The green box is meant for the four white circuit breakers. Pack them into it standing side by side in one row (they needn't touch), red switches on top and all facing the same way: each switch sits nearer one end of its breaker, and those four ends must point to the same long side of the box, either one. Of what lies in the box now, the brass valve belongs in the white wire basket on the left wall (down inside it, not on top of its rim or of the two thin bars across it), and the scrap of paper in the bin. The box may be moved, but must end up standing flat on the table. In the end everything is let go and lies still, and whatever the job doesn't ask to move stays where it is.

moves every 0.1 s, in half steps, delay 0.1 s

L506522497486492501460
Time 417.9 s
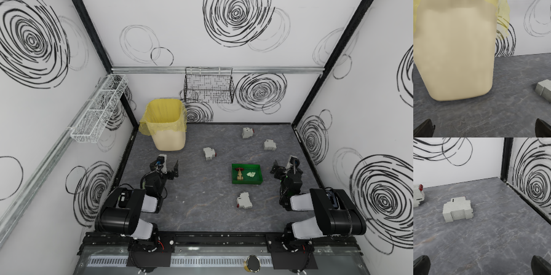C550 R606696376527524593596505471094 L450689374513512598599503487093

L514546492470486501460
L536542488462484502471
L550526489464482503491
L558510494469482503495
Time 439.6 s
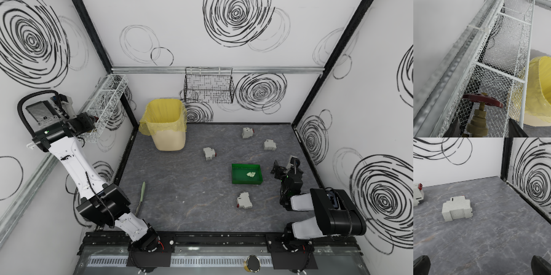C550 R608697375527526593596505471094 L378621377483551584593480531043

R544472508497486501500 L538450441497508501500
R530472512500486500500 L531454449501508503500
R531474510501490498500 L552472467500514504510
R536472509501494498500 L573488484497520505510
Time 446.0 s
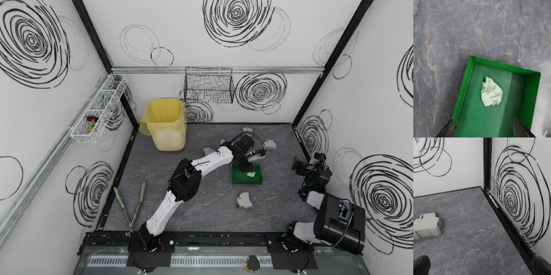C550 R630686376527524593596505471094 L559700371552584515523503403053

L511530488492508502500
L510524487494508503500
L505522487494506503500
L502518485494506503500
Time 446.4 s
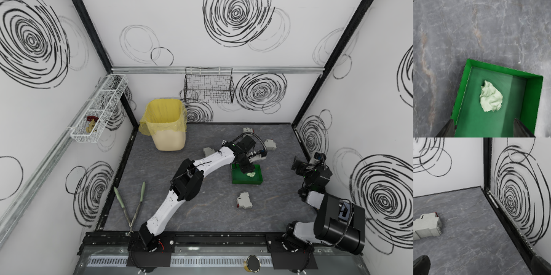C550 R630686376527524593596505471094 L560702372552584513521502402053

L501516487494504503500
L500516488494504503500
L500516488495504502500
L499518490495504502500
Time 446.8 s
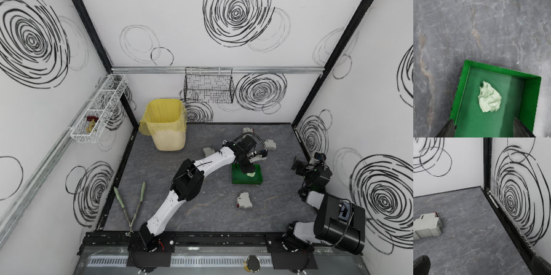C550 R630686376527524593596505471094 L561702371552585513521502402053

L498514492
L497514494
L496512495
L496510495
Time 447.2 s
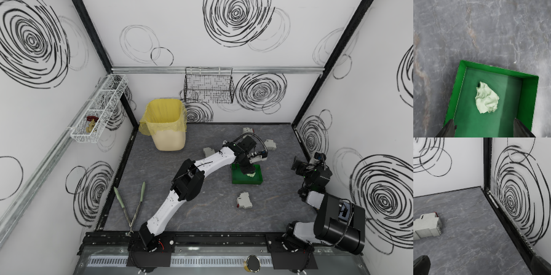C550 R630686376527524593596505471094 L561703370552585511519501402053

L497508498
L497506498
hold
hold
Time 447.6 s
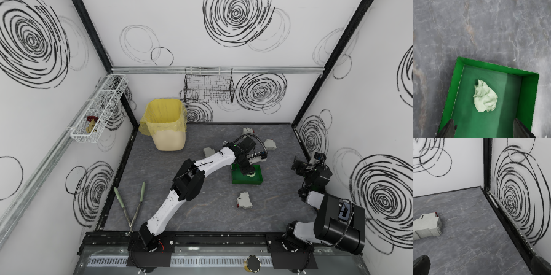C550 R630686376527524593596505471094 L560704370551585510519500402053

L501494503
L503494504
L503494504
R497518485489508508460 L481482501505490496500
R495534468475514516460 L460470498507480492500
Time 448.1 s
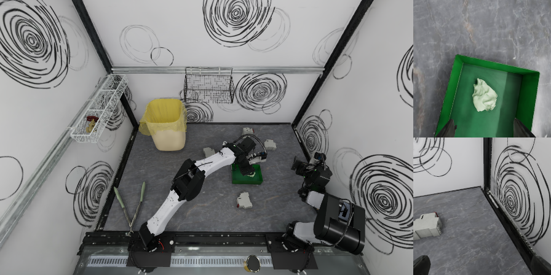C550 R630687376527525593596505471084 L560705369551586509519499402053

R487530449468522521479 L436456487507474492500
R477518439466528524500 L435418498515470485500
R465508435467532527500 L441398504520468481500
R464514429464536528500 L438408504519468483500
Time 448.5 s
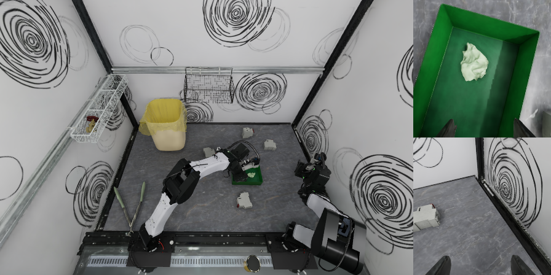C550 R627686371532535588592508463054 L549708362547588510526497403053

R457522426462540531500 L431426505514468487500
R453526424459542532500 L425440504510466490500
R443528429461542533500 L420444504510466490500
R441524433462542531500 L421442502512466491500
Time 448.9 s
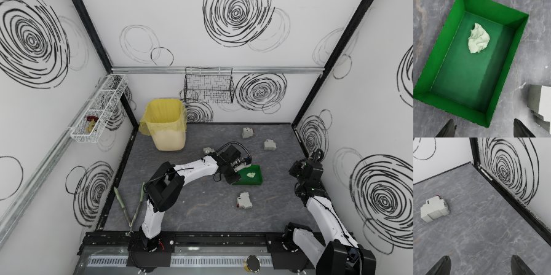C550 R617682365537549579586515451054 L537701357548586517536499407053

R438528438463542530500 L422440500512466491500
R440530444463542530500 L423440498512466491500
R441538449462540527500 L421446497512466491500
R442538452462540527500 L417450497511466492500
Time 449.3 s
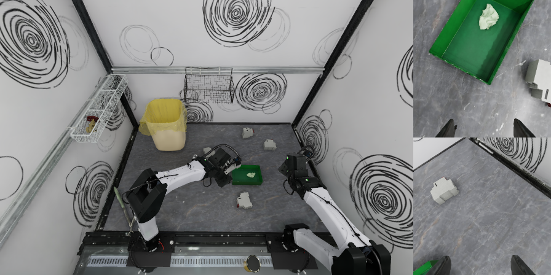C550 R603682362535566567577520440054 L525696352546585524547499412053

R441538458463538525500 L417452497509466491500
R441536462464536523500 L416454494509466491500
R441538467462534522500 L414458491508466493500
R440540469462532522500 L411462487507468495500
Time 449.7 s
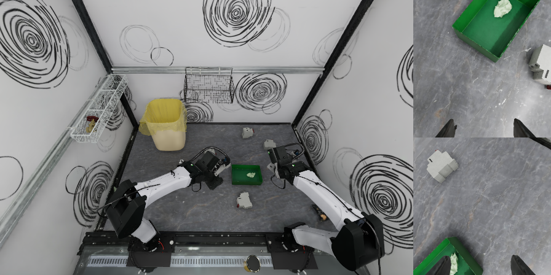C550 R590685361532579552566521428054 L513692349546583532557500418053

R435544473460532523500 L410466484506468497500
R431548475458530527500 L407470482505466498500
R433552481456528526500 L406474480503466499500
R435556482455528528500 L404476479503466499500
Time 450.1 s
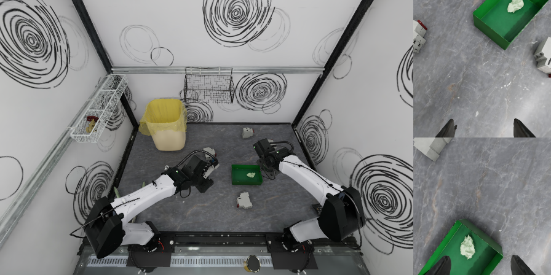C550 R577690364526589536553518417054 L501687344544581539566500425053

R447556489458524522500 L408478481503468499500
R457552490461520517500 L417482481503472499500
R469544490465518513500 L428484485502474501500
R487530479473512508500 L449492492501480503500
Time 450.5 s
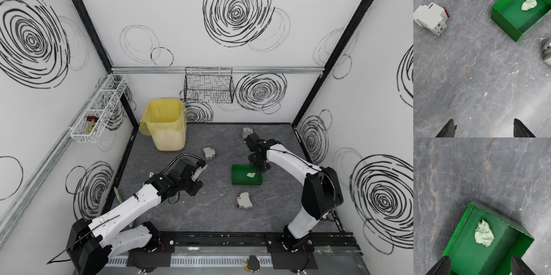C550 R567697370517596523543513411054 L490683340541579545574499433053

R497524473475510504500 L456494496502482501500
R503520470476508502500 L458494497502482501500
R505520475477508501500 L457490499503482499500
R506522473477506501500 L462486499505484498500
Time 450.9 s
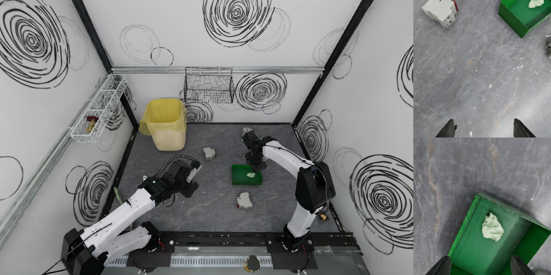C550 R564699372513598518539512409054 L485682339540579547577499436053

R508522470476506498500 L465490501504484500500
R508520470478506499500 L466492499503484499500
R509520471478506499500 L467492502503484499500
R510520469478506499500 L469492503504486500500
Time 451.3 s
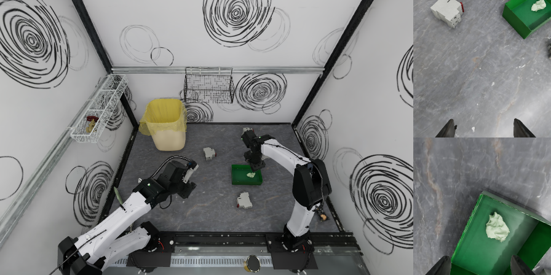C550 R563701373511598516537510408054 L482680338539578549579499439053

R511516467479504497500 L473494503504488500500
R512514463480504496500 L477494503503488499500
R512512461480502496500 L481496505502490501500
R514512462481502494500 L484496505502490501500
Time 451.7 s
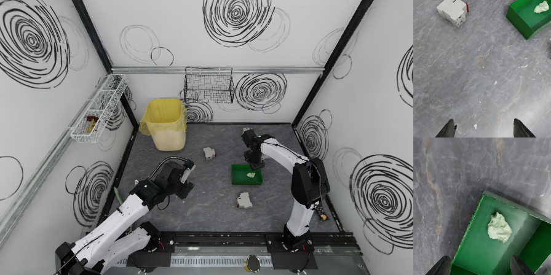C550 R563702374510598514536510407054 L480679337539577551580499441053

R513512464482502495500 L485496506502490501500
R512510466484502496500 L487496507503490499500
R510508474486502497500 L487494507504490500500
R509506480490502497500 L487494507504492500500
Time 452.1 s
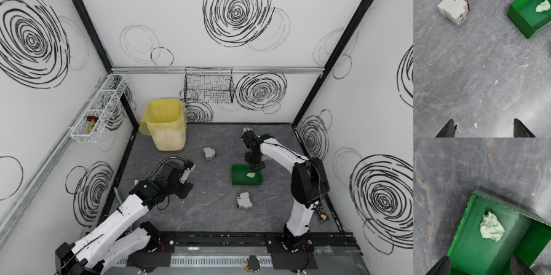C550 R564702371511599510536505407054 L480679337538577551581499441053

R507506488494502499500 L490496506502494501500
R503502495 L494500503
hold
hold
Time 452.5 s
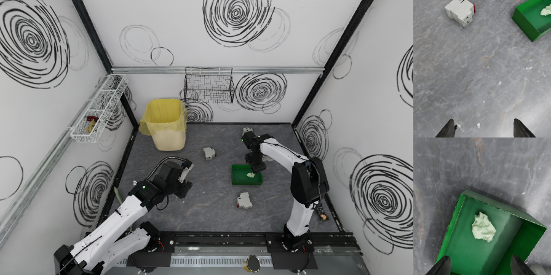C550 R564703369512599506535501406054 L478679338536577553583500444053

hold
hold
R500528509511502488500
R499550518518504480500
R502550522521504479500
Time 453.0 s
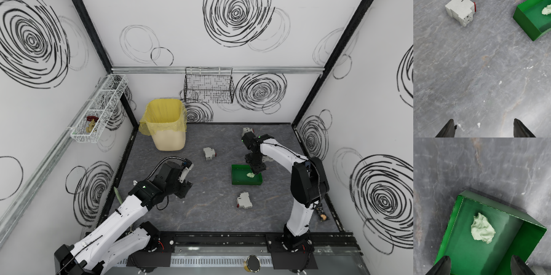C550 R565705369513599506534501406054 L478679338536577553583500444053

R497546521517500482500
R501538519512500486500
R503536511510498487500
R503534506507498488500
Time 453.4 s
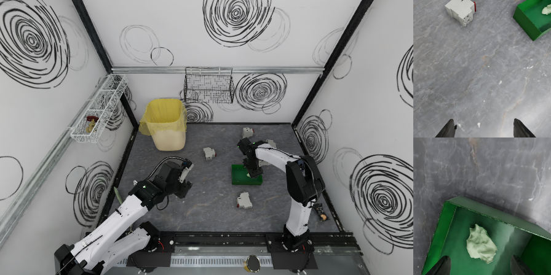C550 R565713369520598508533501406054 L478679338536577553583500444053

R502526505506496490500
R501520510507496492500
R503518511507498492500
R506520510507498492500
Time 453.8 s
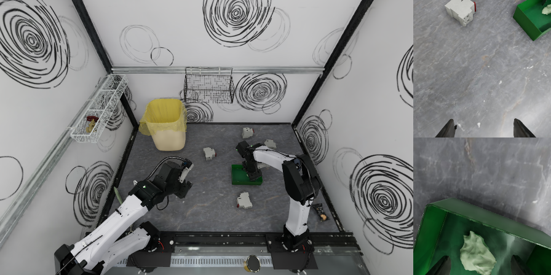C550 R565717368522597508533500406054 L478679338536577553583500444053

R506520510506498494500
R507522508506498494500
R506516510506498494500
R506510510506498494500
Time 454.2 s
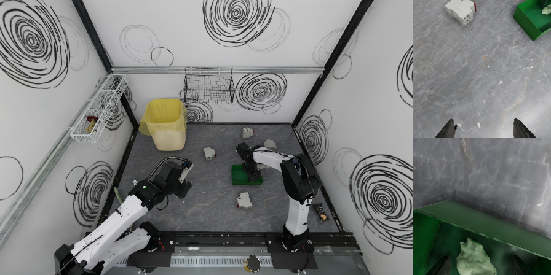C550 R565720368522597508533500406054 L478679338536577553583500444053

R506506510504498493500
R506506510504498493500
R504506509504498493500
R504506509504498493500
R506506510504498493500
R506506510503498495500
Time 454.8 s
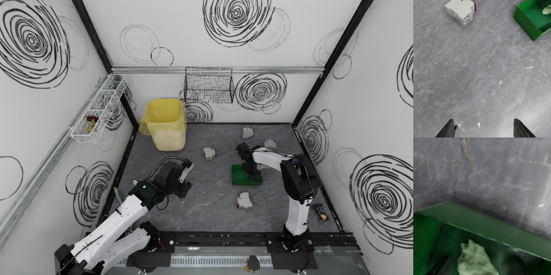C550 R565720368523597509534501406054 L478679338536577553583500444053

R504506509503498495500
R502506508
R502506508503498495495
R504506509502498497495
R502506508504498497494
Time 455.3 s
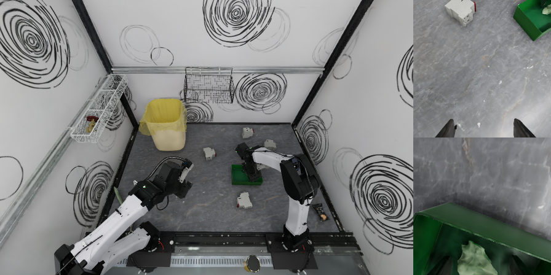C550 R565720368524597509534501406051 L478679338536577553583500444053

R501506507503498499494
R499506506503498499494
R500506504501500498494
R499506502500500500494
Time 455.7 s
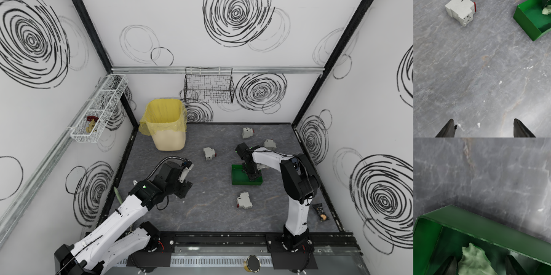C550 R566720368525596510534501406043 L478679338536577553583500444053

R499506502500500500494
R497506501499500502494
R496506500499500502494
R496506500499500502494
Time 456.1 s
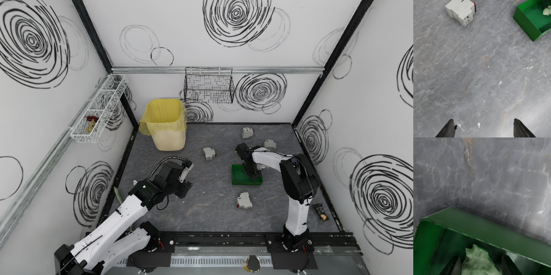C550 R566720369526596510534501406036 L478679338536577553583500444053

R496506500499500502495
R496506500499500502495
R496506500499500502507
R496506500
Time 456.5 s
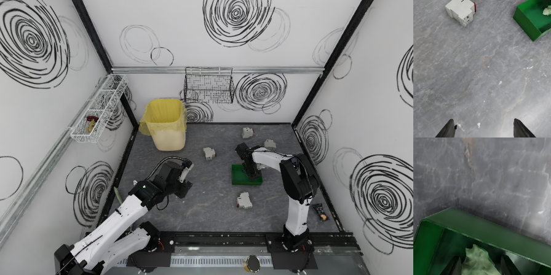C550 R566720369526596510534501406035 L478679338536577553583500444053

R497506501
R496506500
R496506500
R496506500
R497506501
R497506501
R499480486493498501500
R499454472488496498500
R490416476490480497500
R479378479492466498500
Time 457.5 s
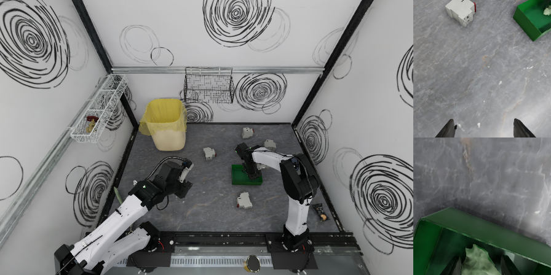C550 R566719368527596509535499406035 L478679338536577553583500444053

R453372494499458502500
R436376503506456506500
R425406504506458506500
R422434500503458504500
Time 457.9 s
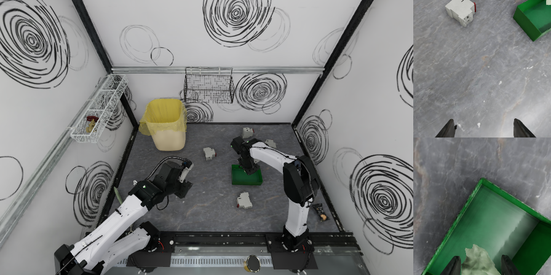C550 R558706370524596514552500414035 L478679338536577553583500444053

R422454500500460500500
R421472502498460499500
R423486503497460498500
R423490503497460498500
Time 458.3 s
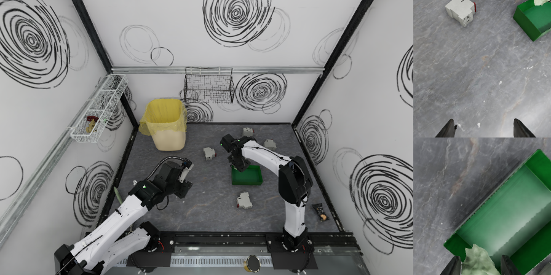C550 R544702372520596521568502427035 L478679338536577553583500444053

R421488506498460499500
R418488507500460500500
R418492507501460503500
R419496510503460504500
